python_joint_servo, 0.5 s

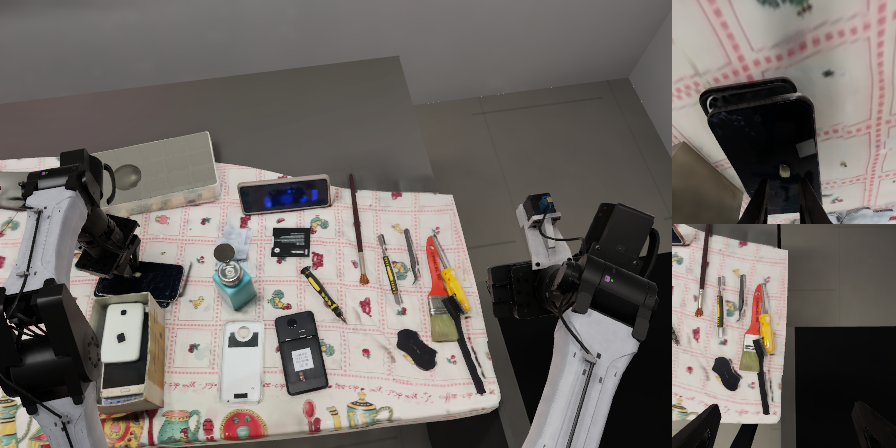R joints -37 72 73 -67 -17 -34, 253 -359 224, 48 0 -88, 0 -100 0, 94. L joints 3 137 119 -76 5 -61, 449 238 46, -6 -9 -99, 90 -44 -2, 22. Camera -9 -51 958, 47 -8 -88, -16 -99 0
right.servo_j([-0.651, 1.261, 1.271, -1.169, -0.296, -0.588])
right.gripper.move(0.094)
left.servo_j([0.054, 2.386, 2.072, -1.324, 0.095, -1.061])
left.gripper.move(0.022)

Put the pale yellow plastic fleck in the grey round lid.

left.servo_j([0.045, 2.387, 2.001, -1.254, 0.096, -1.064])
left.gripper.move(0.021)
